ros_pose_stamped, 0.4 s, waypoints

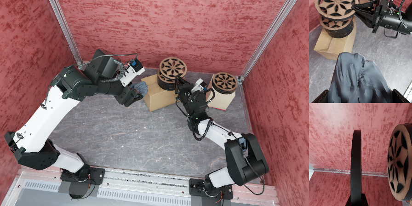R 415 -101 287, 90 42 11, 10 5 -99, 9. L 246 70 381, 47 -54 -69, -76 -65 0, 74. Camera -159 -31 904, 56 3 -83, 10 -99 3
right_pose: {position: {x: 0.4151, y: -0.1010, z: 0.2869}, orientation: {x: -0.563, y: 0.359, z: -0.399, w: 0.629}}
right_gripper: {position: 0.0093}
left_pose: {position: {x: 0.2461, y: 0.0699, z: 0.3806}, orientation: {x: 0.837, y: -0.383, z: 0.356, w: 0.162}}
left_gripper: {position: 0.0736}

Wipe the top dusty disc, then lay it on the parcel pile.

right_pose: {position: {x: 0.4229, y: -0.1018, z: 0.2480}, orientation: {x: -0.588, y: 0.372, z: -0.384, w: 0.607}}
right_gripper: {position: 0.0000}
left_pose: {position: {x: 0.2455, y: 0.0704, z: 0.3815}, orientation: {x: 0.836, y: -0.383, z: 0.357, w: 0.162}}
left_gripper: {position: 0.0322}
